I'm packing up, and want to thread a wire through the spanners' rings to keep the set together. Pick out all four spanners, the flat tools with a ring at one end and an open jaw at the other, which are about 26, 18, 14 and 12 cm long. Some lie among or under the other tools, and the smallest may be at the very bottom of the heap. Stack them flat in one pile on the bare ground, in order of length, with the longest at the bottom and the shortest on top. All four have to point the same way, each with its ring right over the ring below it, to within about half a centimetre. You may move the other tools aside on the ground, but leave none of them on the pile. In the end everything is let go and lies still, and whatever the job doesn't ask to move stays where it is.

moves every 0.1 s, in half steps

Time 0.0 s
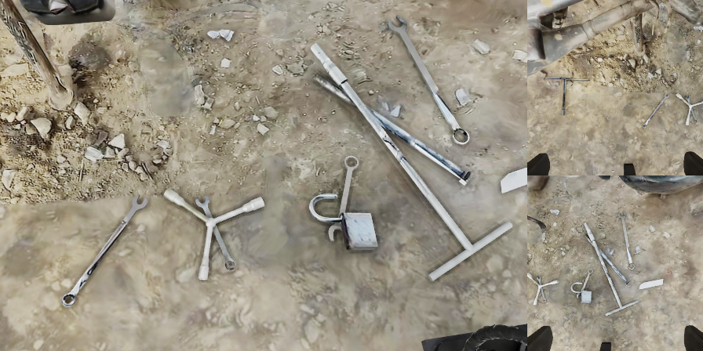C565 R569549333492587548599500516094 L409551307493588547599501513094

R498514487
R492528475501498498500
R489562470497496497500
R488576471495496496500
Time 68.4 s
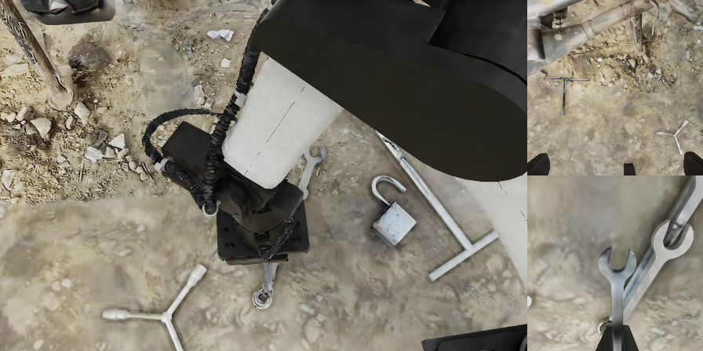C565 R507665298507600497600494504006 L409551307493588547599501513094

R524488481508578515494
R517508489507568511494
R492512506507548511494
R477508518507530511494
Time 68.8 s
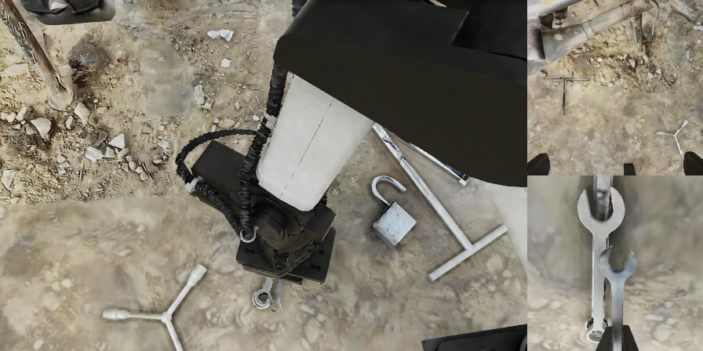C565 R511666295504600498597496475006 L409551307493588547599501513094

R477508518505518510494
R481504516504512508494
R481498516503508505494
R483496514503506505494
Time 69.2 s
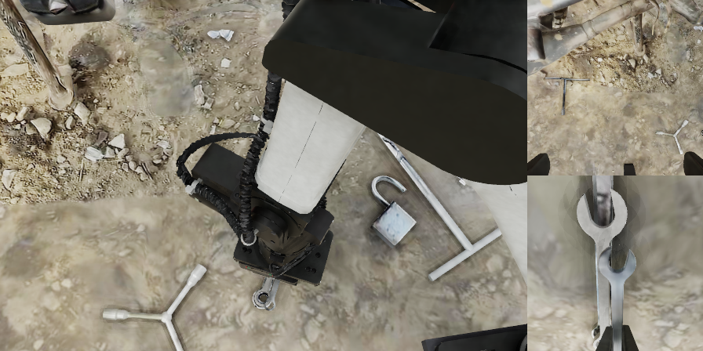C565 R510668296502600499595498470006 L409551307493588547599501513094

R484494513502504504494
R488494511
R489494509
R491494508
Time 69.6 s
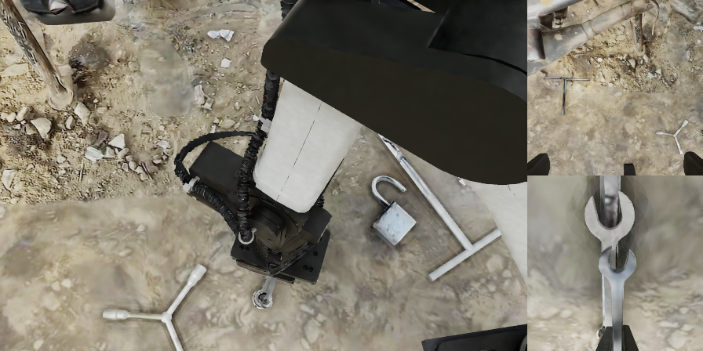C565 R510668296502600499595498470006 L409551307493588547599501513094

R494494508
R494494508
R492494506
R492494506
R494494508
R492494509
R492494509
R494494508
R494494508
R494502513502506501494
R496512517500508500494
R493514520500510500494
R491512524502510501494
R488504521500508503494
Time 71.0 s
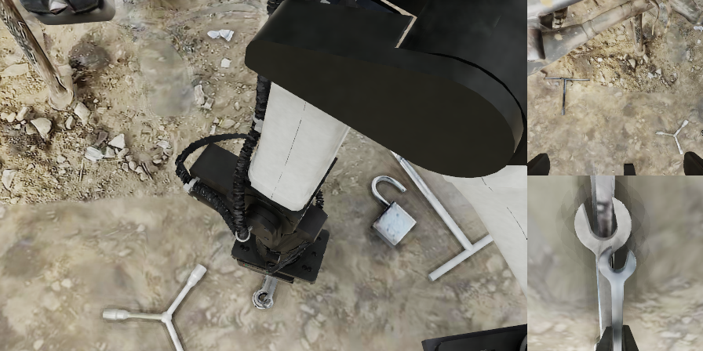C565 R510671297504600498595496468006 L409551307493588547599501513094

R487502518502506504494
R491500511502504501494
R495498506502502501494
R495498506
R495496506
R496496507
R496496507
R496496507
R496498507
R496498507
R495496506
R495496506
R495498506
R496498507
R495496506
R495498506
R495496509
R493496512
R494496510
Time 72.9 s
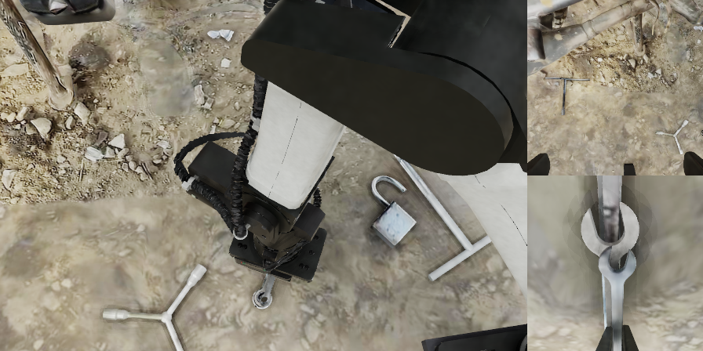C565 R509671298503600498595496468006 L409551307493588547599501513094

R494496510
R495496509
R496496507
R496496507
R499498507
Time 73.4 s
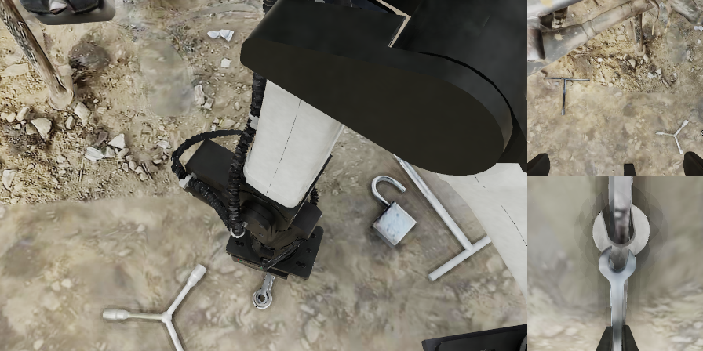C565 R508671298502600499595498468006 L409551307493588547599501513094

R502498504
R504498501
R504498501
R504498501
R504498501
R504498501
R504498501
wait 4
R505488497500500500494
R507478495502500501494
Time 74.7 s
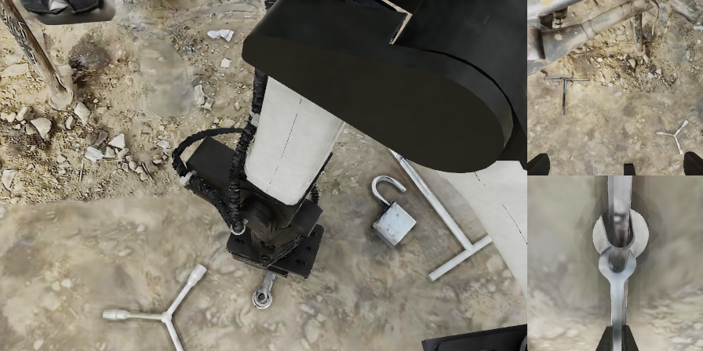C565 R508671299502600499594497467006 L409551307493588547599501513094

R507480495
R504480495
R497488500
R495494503
R495498503
R495500503502500501494
R495500503
R495502503
